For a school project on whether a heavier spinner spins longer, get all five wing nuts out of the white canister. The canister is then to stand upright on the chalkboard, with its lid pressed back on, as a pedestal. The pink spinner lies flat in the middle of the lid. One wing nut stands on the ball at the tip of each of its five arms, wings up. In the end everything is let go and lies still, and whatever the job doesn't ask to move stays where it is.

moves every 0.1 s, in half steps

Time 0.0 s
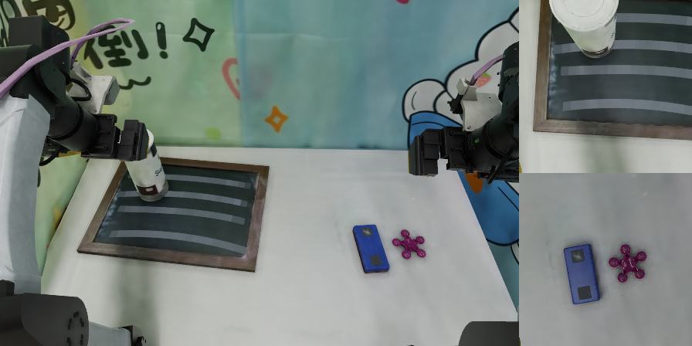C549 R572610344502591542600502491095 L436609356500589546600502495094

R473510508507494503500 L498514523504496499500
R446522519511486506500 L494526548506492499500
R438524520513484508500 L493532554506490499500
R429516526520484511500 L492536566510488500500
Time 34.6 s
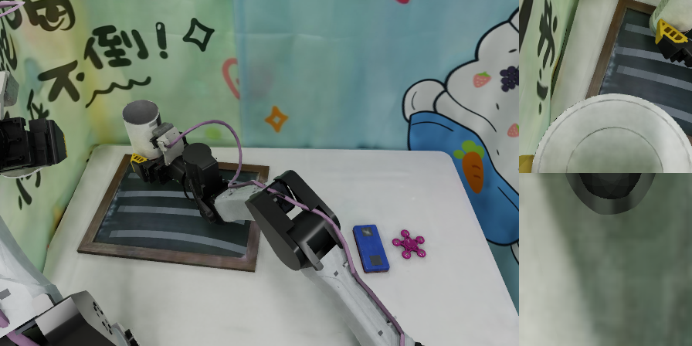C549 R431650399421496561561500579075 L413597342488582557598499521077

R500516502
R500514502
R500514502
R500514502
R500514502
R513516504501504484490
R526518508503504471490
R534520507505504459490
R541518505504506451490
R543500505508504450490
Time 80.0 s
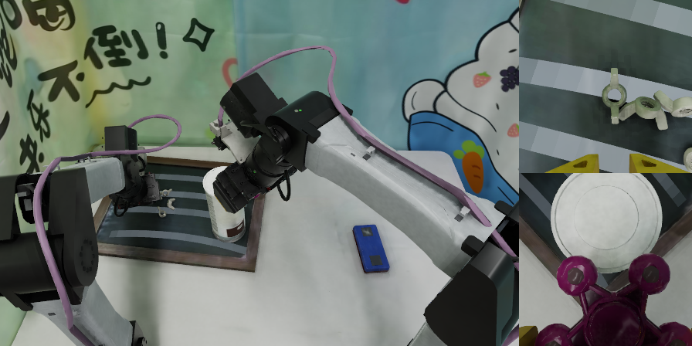C549 R490627349470590533575500566074 L429672379488589545597502522015

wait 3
R500504500
hold
R500504500
R500504500
R500504500
hold
hold
R482506517 L500520510
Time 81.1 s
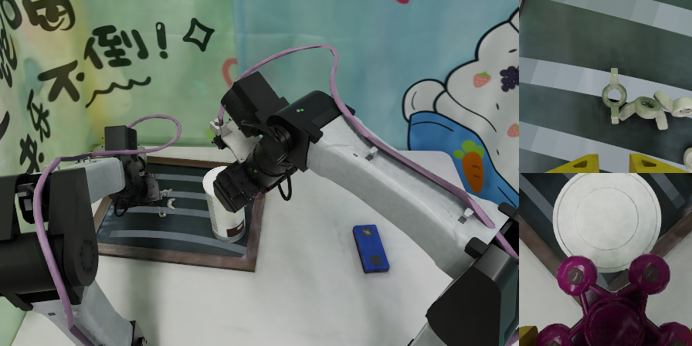C549 R490627349470589534575500566074 L429672379488589545597502522015

R465510534 L497540521
R451518548 L496546525
R449528551 L496536525
R462530541 L496516525506500501500
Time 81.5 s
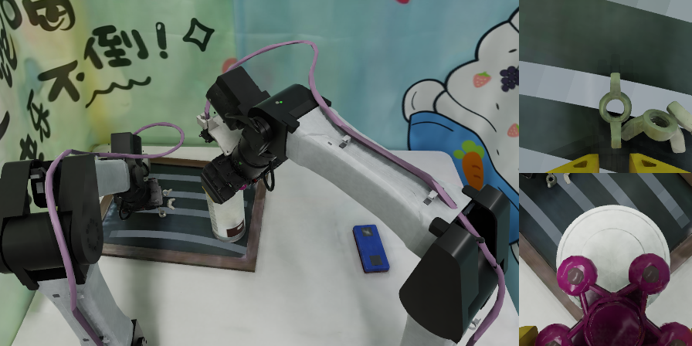C549 R484629354470589533574500567074 L429680381489590542597502522015

R471530531 L497502521508500501500
R478528526 L496496515506500501500
R481528521 L498494512
R483530521 L497494509
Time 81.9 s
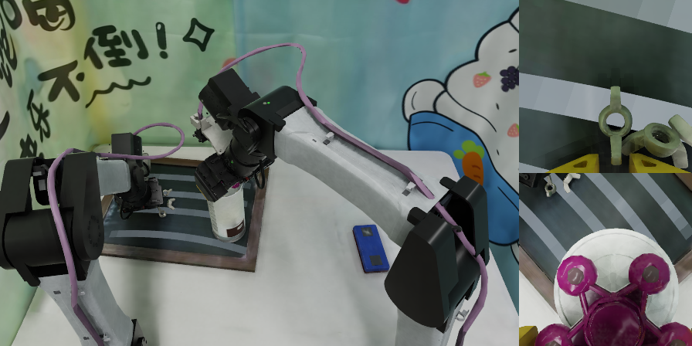C549 R481631357469589534574500567074 L429680382488589544597502522015

R485532519 L499494508
R490530514 L499496508
R494534511 L499496508
R495536509 L499496506
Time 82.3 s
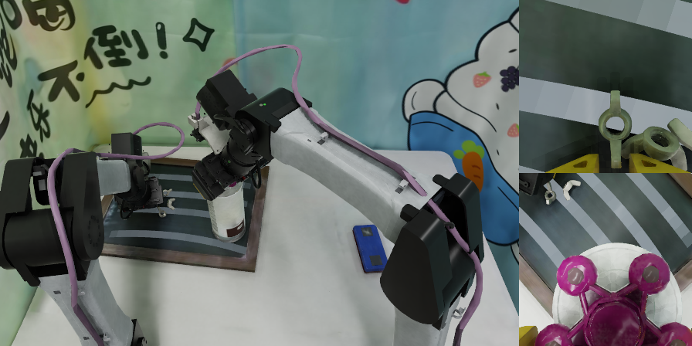C549 R480632359468588535574500567074 L429680383488589544597502522015

R497544507495504497500 L501498504
R499542504495504497500 L501498504
R499536504495504497500 L500498502
R499526504495502497500 L500498502
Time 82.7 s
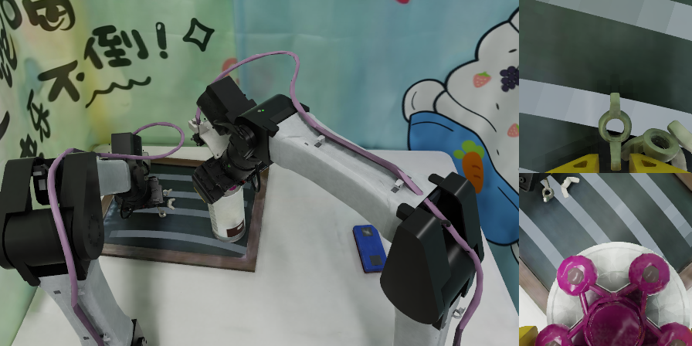C549 R479635359468588535574500567074 L429680383488589545597502522015

R499522504
R499524504495502497500
R499522504495504497500
R501522504495502497500
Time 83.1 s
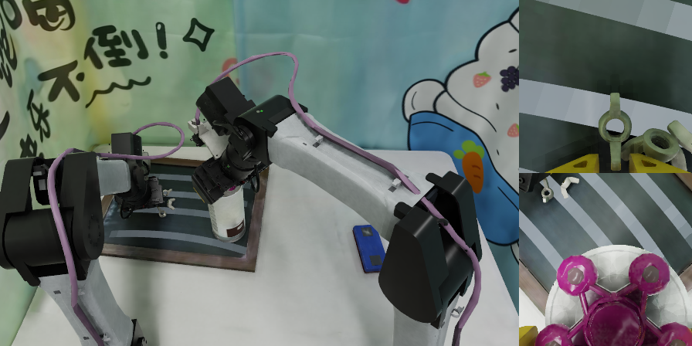C549 R479636359469589534574500567074 L429680383488589545597502522015

R500518502
R502508500
R502506500
R504504499
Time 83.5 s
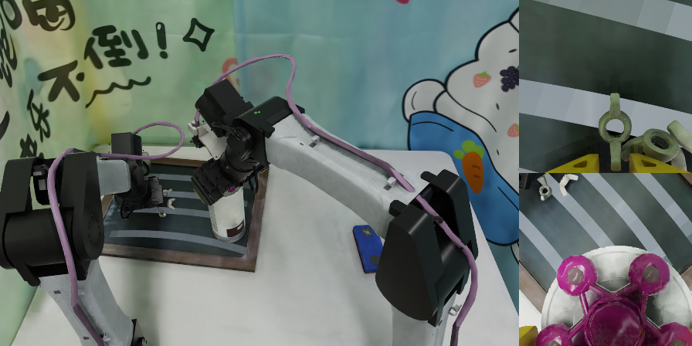C549 R479637360469589534574500567074 L429680383488589545597502522015

R502504500
R502504500
R502504500
R502504500
R502504500
R502504500
R502504500
R502504500
R506504501500502498507
R513504504
R511504502
R508506501
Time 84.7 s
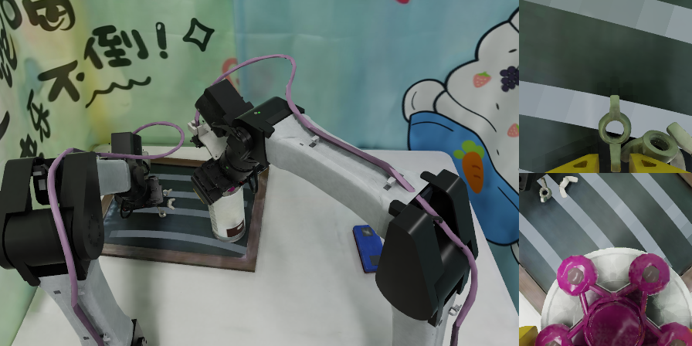C549 R479637360469589534574500567074 L429680383488589545597502522015

R510506498498500498517 L500500500500500500495
R510506496498500498517 L500500500500500500495
R512506496498500498510 L500500500500500500495
R512506496 L500500500500500500495
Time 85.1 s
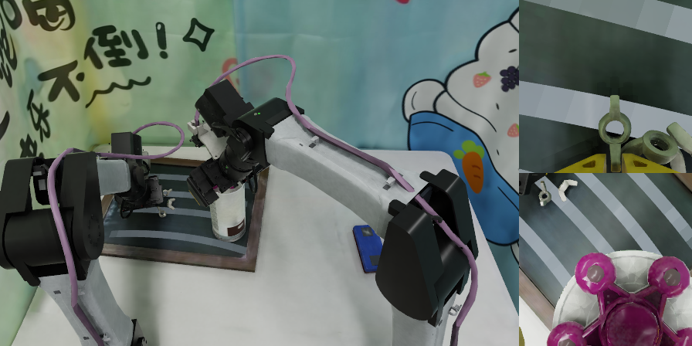C549 R479637361468588535575500567090 L429680383488589545597502522006

R511506494 L500500500500500500495
R511506492
R509504491
R509504491495500497500
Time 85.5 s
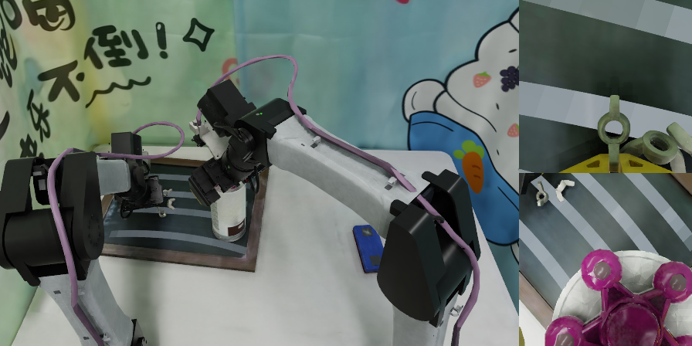C549 R479637361468588535575500567090 L429680384488589545597502522004

R507504491 L500500500500500500507
R510482488 L512466496500506500500
R514460484 L521434491500512500500
R533438476498508498500 L539396479500524500500
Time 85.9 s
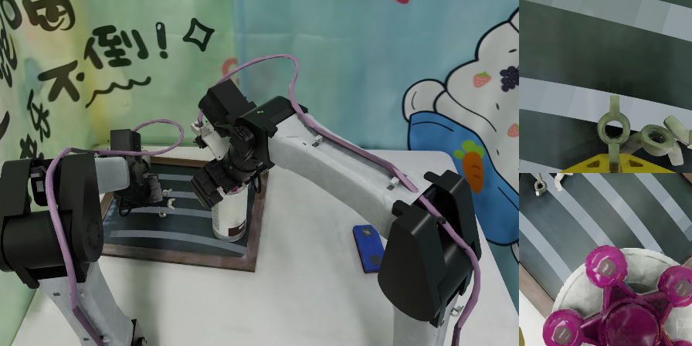C549 R482637359472591532575500566090 L429676383489589544598503520004

R548416474500514502500 L556370473504536499500
R562402480507520507500 L567380465502540498500
R567390487516522514500 L566406457496538499500
R571394490521524515500 L563432451489536498500
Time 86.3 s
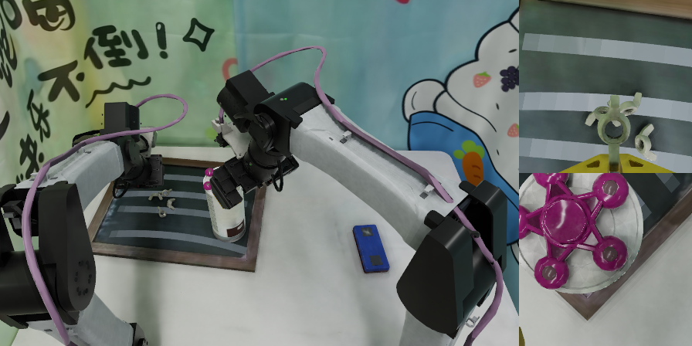C549 R493630353477593529580502560090 L437657381496587550600503503004

R544422497518518511500 L544462458489526498500
R546444497515518508500 L544456460493524497500
R552456498513518506500 L548446460496526499500
R570454493515522508500 L560428460498530498500
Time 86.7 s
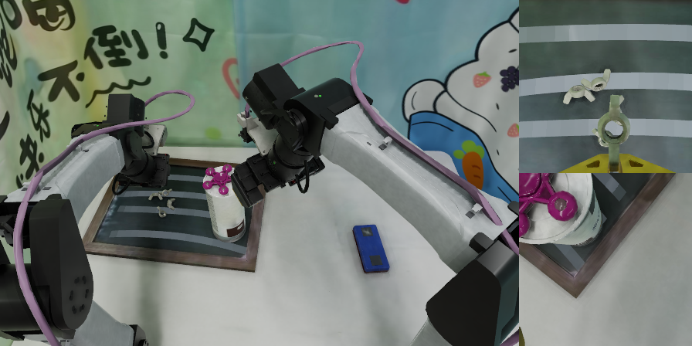C549 R503627350480593530585501552090 L444651376501589546600503491004

R551446502518518509500 L548438470502524498500
R549442502520516509500 L547442466499524496500
R553448502520518509500 L550448459497524496500
R568454495517520507500 L562438456497530496500
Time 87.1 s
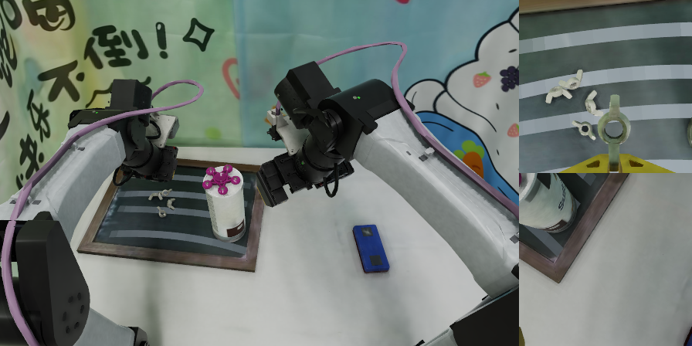C549 R514624347483593533590501544090 L451642373507589546598503479004

R551454500517516507500 L547446466499522496500
R549454502519514507500 L547446462500522498500
R555460501517516505500 L550448457498524498500
R570464497517518505500 L563440453498530498500
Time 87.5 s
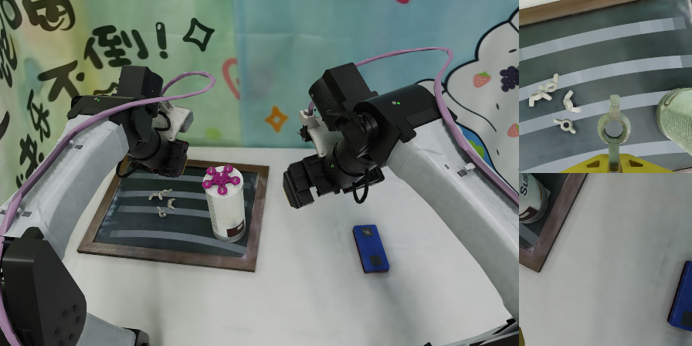C549 R525623344486593534594501534090 L459634370512589544595503468004

R549460502519514505500 L547450462499522496500
R547466501519510505500 L548452458499522496500
R547476503519510503500 L551460453497522496500
R555482503517512503500 L559458452498526498500
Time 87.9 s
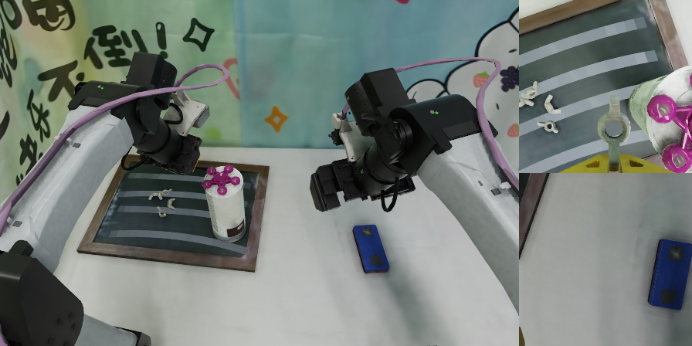C549 R536623342490593535597501524090 L467627365517589543590503457004

R545476505519510503500 L552458459499522496500
R518468513521502505500 L541478463499518496500
R501468518521496505500 L533496466497516496500
R491468522519494503500 L529506469498516498500
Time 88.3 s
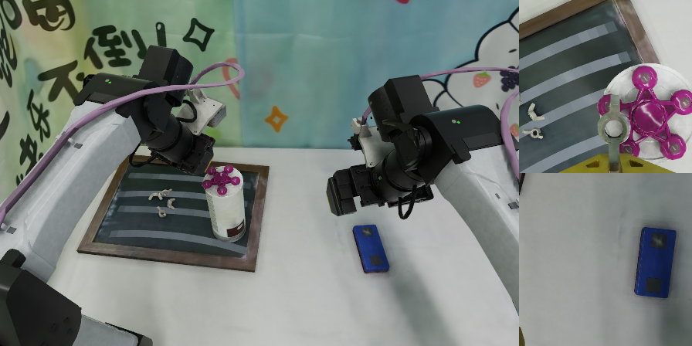C549 R541624340492593536598501520090 L473624362521589541586503449004

R491466522521496503500 L526510472498514498500
R491466522521496503500 L522514472498512498500
R492466524521496505500 L520514474499512496500
R493466521519498503500 L519510479501512496500
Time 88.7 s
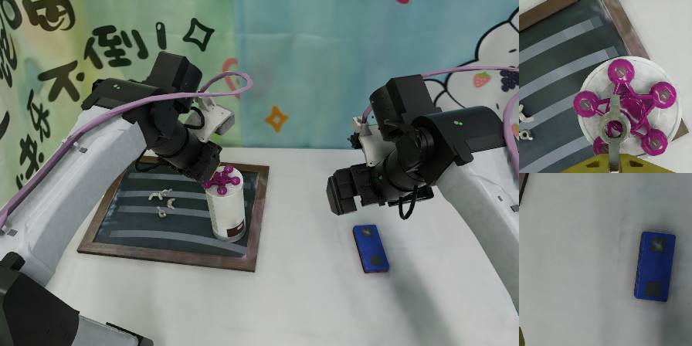C549 R541623341491592538598501521090 L476626359522590539583503445004

R493472519515498504500 L521508482501512496500
R494478515511498502500 L522504484501510496500
R498484511508500501500 L518504487501508496500
R499492504 L510504488501506496500
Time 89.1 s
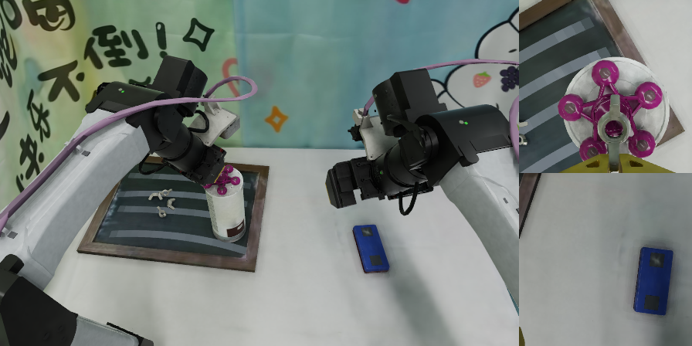C549 R540620343490590543598500522090 L478627359524589538581503442004

L508502489501504496500
L506502489501504496500
L506500489501504496500
L506500489
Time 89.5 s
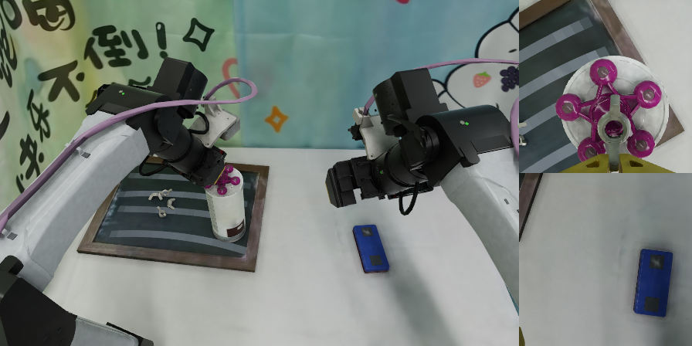C549 R540620343490589544598500522090 L478627358524589538581503441004

L507498491
L505498495
L504500499
hold
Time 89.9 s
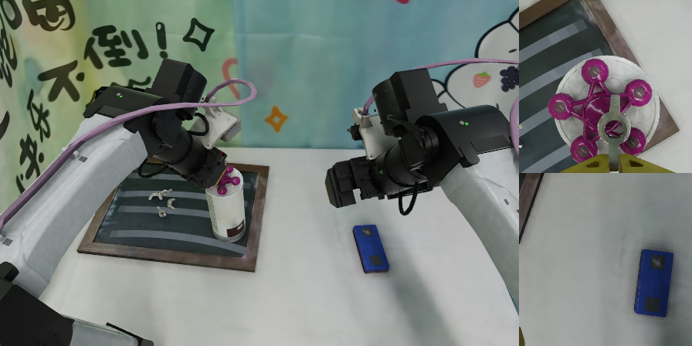C549 R540620343490589544598500522090 L478627357526589538580502440004

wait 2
L503504520
L505506534
L509506541
L509506543
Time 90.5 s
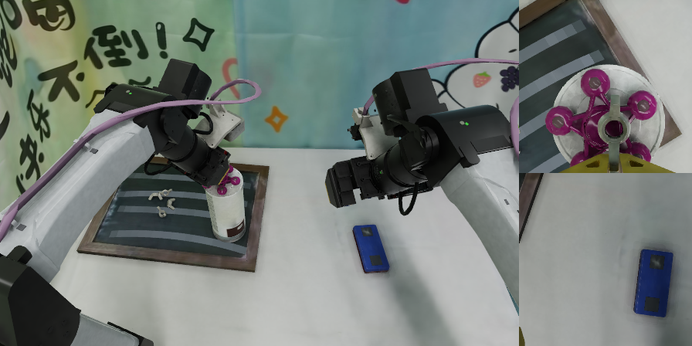C549 R540620343490589544598500522090 L480629360526590536579502439004

L506502538
L505502534506496497500
L503504532504496497500
L501506528
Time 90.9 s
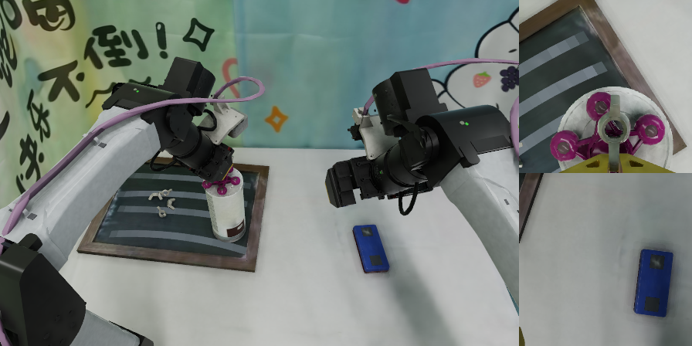C549 R540620343490589544598500522090 L481630363527589538579502439004

L500514522
L497516519
L494520515
L494520511
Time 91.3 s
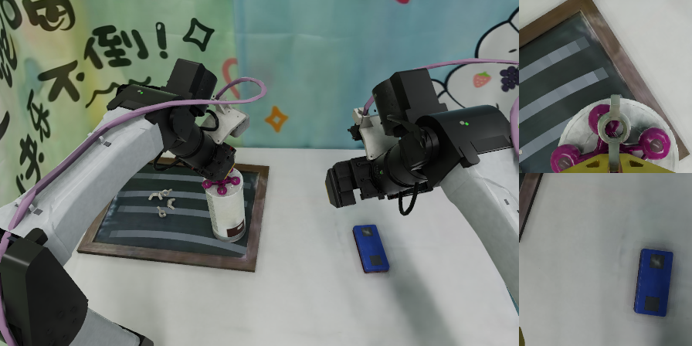C549 R540620343490589544598500522090 L482631364527588538579502439004

L494516511
L494508511
L493508509
L491508509
